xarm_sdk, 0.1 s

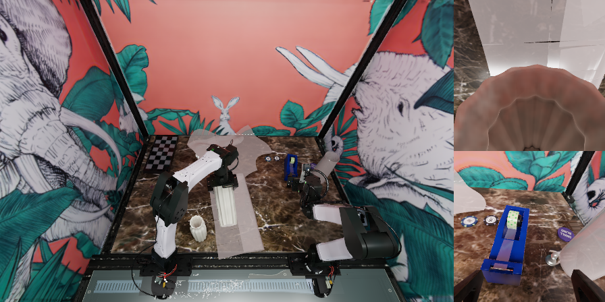R 372 -319 97, 91 -20 -36, -16 -98 14, 97. L 287 72 107, -7 -9 -99, 14 -99 8, 88. Camera -134 79 882, 65 -2 -76, -1 -100 2
right.set_servo_cartesian([372.0, -318.8, 97.0, 159.1, -67.1, 10.2])
right.set_gripper_position(845)
left.set_servo_cartesian([287.4, 72.3, 106.7, 175.1, 4.7, 7.5])
left.set_gripper_position(770)

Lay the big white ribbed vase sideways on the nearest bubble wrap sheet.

right.set_servo_cartesian([372.0, -318.9, 97.1, 159.1, -67.1, 10.2])
left.set_servo_cartesian([263.4, 84.2, 91.3, 180.5, 11.2, 9.1])
left.set_gripper_position(410)
